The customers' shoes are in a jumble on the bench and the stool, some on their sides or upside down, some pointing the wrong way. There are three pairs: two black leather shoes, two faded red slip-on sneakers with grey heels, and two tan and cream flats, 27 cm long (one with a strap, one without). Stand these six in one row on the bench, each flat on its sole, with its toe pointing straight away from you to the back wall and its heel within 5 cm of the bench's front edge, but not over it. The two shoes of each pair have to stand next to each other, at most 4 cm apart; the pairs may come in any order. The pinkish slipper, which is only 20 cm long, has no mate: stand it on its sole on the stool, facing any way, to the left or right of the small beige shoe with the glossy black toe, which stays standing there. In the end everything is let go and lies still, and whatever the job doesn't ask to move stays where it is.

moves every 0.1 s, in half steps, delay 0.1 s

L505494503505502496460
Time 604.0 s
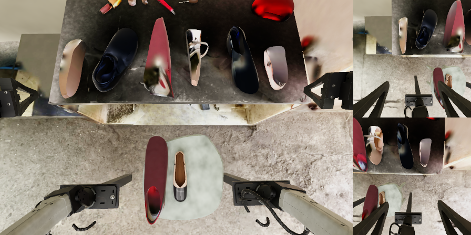C577 R585588287494590544600503508094 L414583281498589546600502501094

L514488507509506492460
L528484520516512488472
L543482534522516483491
L550498552516518488495
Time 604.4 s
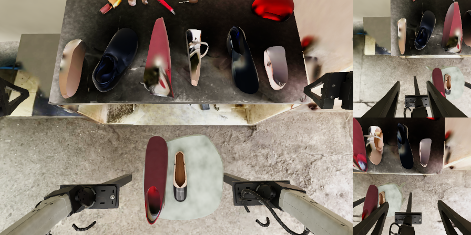C577 R585588287494590544600503508094 L415583283501588547600500499049

L558512564508518493500
L558532577486516499500
L549554587464510502500
L540562592453506507500
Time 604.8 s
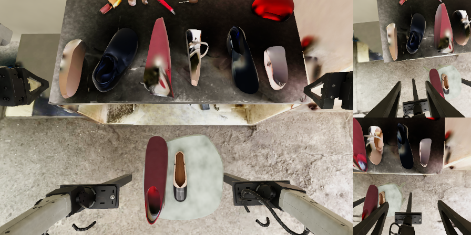C577 R585588287494590544600503508094 L424587292509589545599496488047

L536566578447504512500
L538576565455504510500
L540586558464504507500
L540600558483504502500
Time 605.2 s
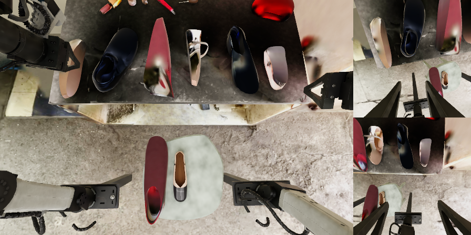C577 R585588287494590544600503508094 L432600310508597523598496483047

L542606570499504496500
L539606572516504491500
L540608579526502488500
L536598572528502486500
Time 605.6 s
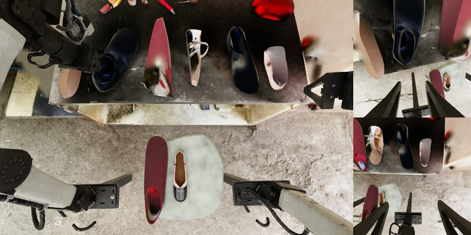C577 R585588287494590544600503508094 L437618317508598518598496480047

L536574569531502487500
L531546558525502489500
L528532545518502490500
L522516531511500491500
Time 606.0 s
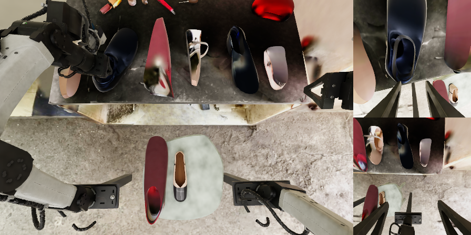C577 R585588287494590544600503508094 L439632323510596527598496479047

L519516518503500492500
L517516507499500493500
L515516503498502494500
L516516500498502494500
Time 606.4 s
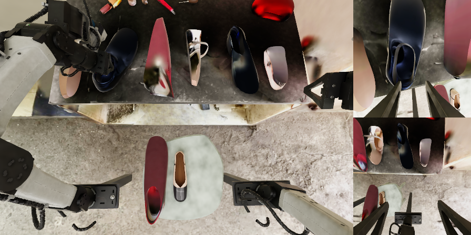C577 R585588287494590544600503508094 L440632326511594531598496479047

L516516500496502493500
L514516498498502494500
L510510499
L504504499
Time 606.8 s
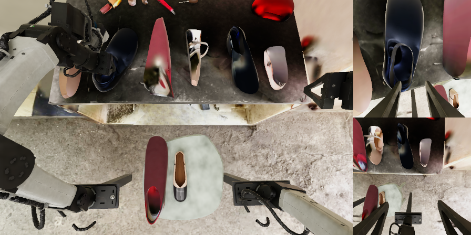C577 R585588287494590544600503508094 L441634326513594530597494479047

hold
hold
hold
hold
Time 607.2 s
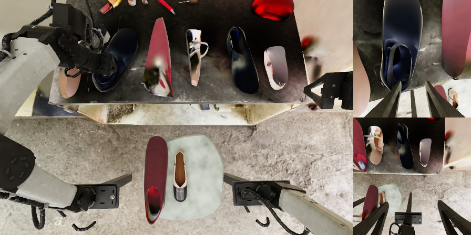C577 R585588287494590544600503508094 L442634326514594530597493478047

L501514502
L505530506
L509556511
L513576518
L512560516
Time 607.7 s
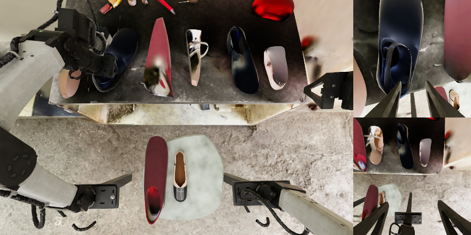C577 R585588287494590544600503508094 L443639327514595530597492478047

L509548519
L506536522
L506534522
L504538517
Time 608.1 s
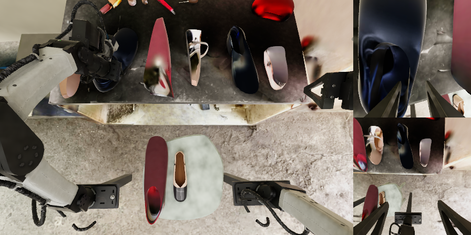C577 R585588287494590544600503508094 L444648328514595529597492478047

L504526510
L501512507
L498500507
L498498504
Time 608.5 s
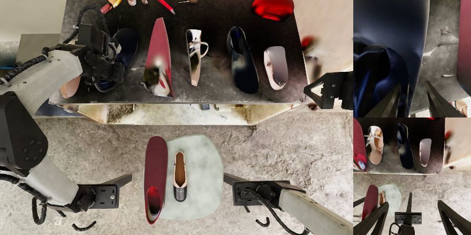C577 R585588287494590544600503508094 L445652329515594530597492478047

L497500503500498503460
L497500503500498503460
L498500501500498503475
L494500502500498503488
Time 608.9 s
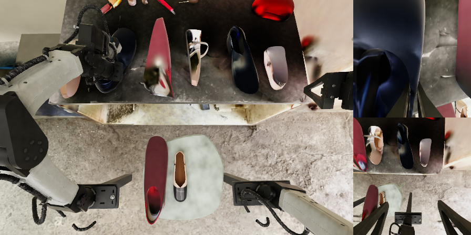C577 R585588287494590544600503508094 L446652330515594530597492478013

L494500502500498503489
L496500501500498503489
L496482501
L496466501
L496442501
L496418501
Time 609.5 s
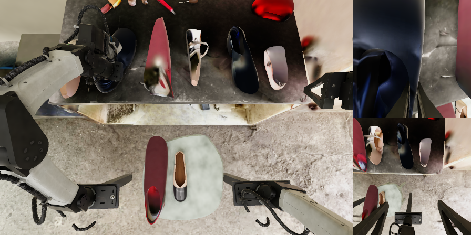C577 R585588287494590544600503508094 L446652330515594530597492478013

L498420504505502490490
L498424510513504478490
L500430516518508469490
L505430515521510460490
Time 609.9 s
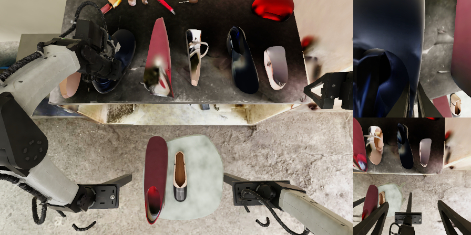C577 R585588287494590544600503508094 L445649328517595525597488480013

L498438513519508470490
L492448509517508480490
L484452512516502497490
L472456514513496509490
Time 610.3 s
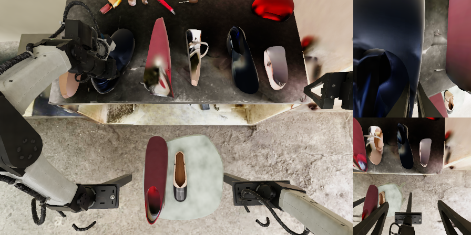C577 R585588287494590544600503508094 L444648328527593526595477479013

L463452519513484512490
L456448520515474514490
L453446522516470513490
L448440519512462514490
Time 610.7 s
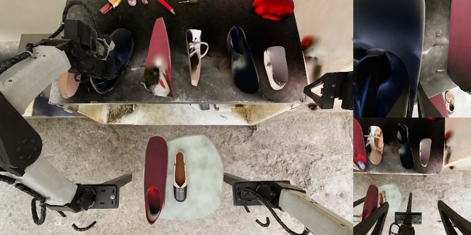C577 R585588287494590544600503508094 L443648329525593527596480482013

L448432513510458512490
L450430509509462511490
L451428508508468512490
L460428506511478509490
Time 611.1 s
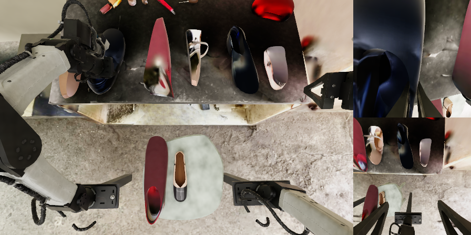C577 R585588287494590544600503508094 L439648330517594528599484495013

L464428507512482508490
L470430508514486507490
L472430508512490505490
L474430509512490505490
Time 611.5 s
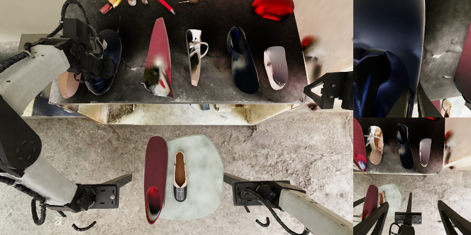C577 R585588287494590544600503508094 L438648330514595528599485500013

L474430509512492505490
L478432511514494504490
L487438519518498503490
L501448526520502501490
